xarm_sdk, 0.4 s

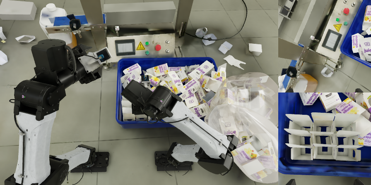R 190 -60 283, 46 4 -88, 6 -100 -1, 70. L 286 126 466, 84 -33 -44, -54 -44 -71, 71. Camera -87 -17 875, 49 -3 -87, -2 -100 2
right.set_servo_cartesian([189.8, -59.5, 283.4, -179.4, -27.8, 3.1])
right.set_gripper_position(628)
left.set_servo_cartesian([285.9, 126.2, 466.1, -121.3, -33.2, -93.1])
left.set_gripper_position(641)

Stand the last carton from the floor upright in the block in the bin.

right.set_servo_cartesian([188.8, -69.3, 286.2, -180.9, -27.7, 2.4])
right.set_gripper_position(635)
left.set_servo_cartesian([285.9, 126.2, 466.0, -121.4, -33.1, -93.0])
left.set_gripper_position(647)
